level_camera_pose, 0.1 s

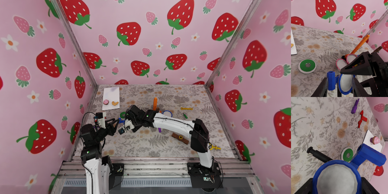R -116 728 366, -54 79 29, -49 -58 65, 69. L -193 664 350, 51 23 83, 82 -43 -38, 39. Camera 886, -1 78 63, 100 1 0
R471682342446579529451442565069 L452666337551523583582457462039

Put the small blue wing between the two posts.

R472674341443576531452439563028 L452666337551523583581457462039
